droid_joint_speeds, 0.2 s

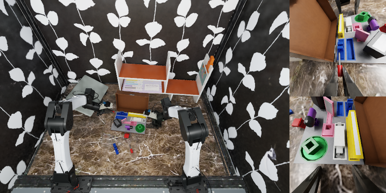R joints 13 117 68 -24 -43 -65, 370 -103 15, 7 72 -70, 100 -9 0, 70. L joints -2 128 89 -40 53 94, 439 157 43, 9 -81 -58, -97 6 -23, 13. Camera -131 -64 882, 65 -1 -76, 0 -100 2

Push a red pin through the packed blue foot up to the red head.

[0.00, 0.00, 0.00, 0.00, 0.00, 0.00, 0.27, 0.00, -0.01, -0.01, 0.00, 0.00, 0.00, 1.00]
